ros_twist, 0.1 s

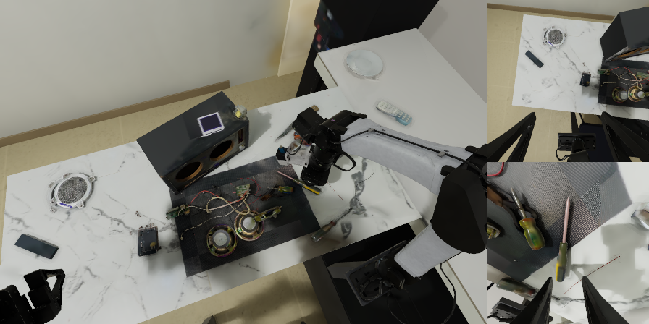R 313 -246 54, -7 2 -100, 69 -73 -7, 44. L 278 359 307, 46 1 -89, 0 -100 -1, 95. Camera 171 40 720, 37 -17 -91, -41 -91 0

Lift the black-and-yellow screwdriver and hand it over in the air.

right_twist: {linear: {x: -0.022, y: 0.019, z: -0.002}, angular: {x: -0.03, y: 0.00, z: -0.19}}
right_gripper: {position: 0.043}
left_twist: {linear: {x: 0.000, y: 0.000, z: 0.000}, angular: {x: 0.00, y: 0.00, z: 0.00}}
left_gripper: {position: 0.095}
